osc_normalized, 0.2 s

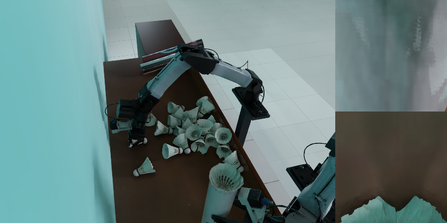R 536 -227 30, 31 -3 -95, -10 -99 0, 55. L 347 248 250, 75 -66 -7, -66 -75 2, 66. Camera 552 524 875, -17 -72 -68, -97 23 0

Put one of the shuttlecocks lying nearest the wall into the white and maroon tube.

[0.009, 0.014, 0.136, 0.003, -0.025, 0.008, -0.09, 0.000, 0.000, 0.000, 0.000, 0.000, 0.000, -0.29]
